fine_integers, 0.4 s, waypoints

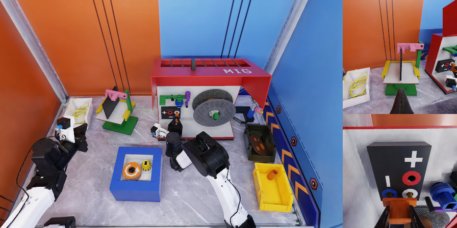R 496 -92 95, 99 -13 0, 0 0 100, 28. L 338 268 257, 96 -26 -8, -26 -97 -1, 0. Camera -127 -58 873, 65 -1 -76, -1 -100 0
49620,-9155,9505,12728,11128,11150,2763,33841,26767,25689,21682,-2942,20054,0

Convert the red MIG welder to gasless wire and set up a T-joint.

50704,-9142,9529,12726,11173,11211,1588,33848,26812,25702,21721,-3024,20086,0
